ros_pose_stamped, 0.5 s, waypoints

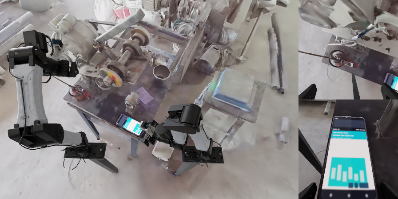R 124 12 -1, 37 81 -46, 92 -40 4, 94. L 278 354 324, 50 1 -86, -1 -100 -2, 95. Camera -194 -44 892, 51 2 -86, 3 -100 -1
right_pose: {position: {x: 0.1238, y: 0.0119, z: -0.0009}, orientation: {x: -0.708, y: -0.479, z: -0.443, w: 0.269}}
right_gripper: {position: 0.0937}
left_pose: {position: {x: 0.2780, y: 0.3544, z: 0.3244}, orientation: {x: -0.965, y: 0.009, z: -0.260, w: 0.006}}
left_gripper: {position: 0.0946}

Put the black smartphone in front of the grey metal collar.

right_pose: {position: {x: 0.1033, y: -0.0342, z: 0.0558}, orientation: {x: -0.710, y: -0.476, z: -0.443, w: 0.271}}
right_gripper: {position: 0.0946}
